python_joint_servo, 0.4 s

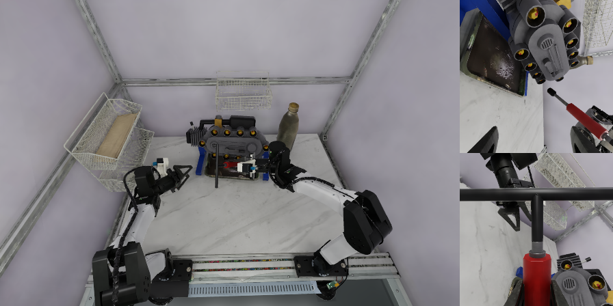R joints 32 91 61 17 -47 -52, 319 39 281, 18 97 -16, 75 -3 66, 24. L joints 11 67 34 8 54 -56, 332 227 214, 67 -70 -26, 0 -34 94, 65. Camera -118 58 881, 64 -1 -77, -2 -100 0
right.servo_j([0.556, 1.589, 1.065, 0.291, -0.829, -0.906])
right.gripper.move(0.024)
left.servo_j([0.195, 1.173, 0.593, 0.143, 0.941, -0.983])
left.gripper.move(0.065)

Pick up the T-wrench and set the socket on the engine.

right.servo_j([0.679, 1.918, 1.244, 0.860, -1.134, -1.008])
right.gripper.move(0.000)
left.servo_j([0.216, 1.148, 0.706, -0.048, 1.212, -1.256])
